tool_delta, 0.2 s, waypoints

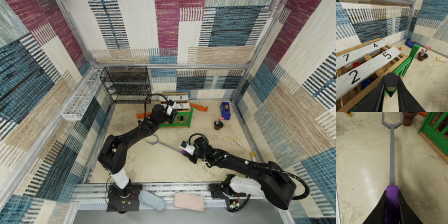R 95 827 326, -63 71 32, 44 -1 90, 21. L 30 679 557, 65 35 67, 72 -1 -69, 22. Camera 897, -2 77 64, 100 2 0

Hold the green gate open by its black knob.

R473492488523499478479 L495497501499500499530
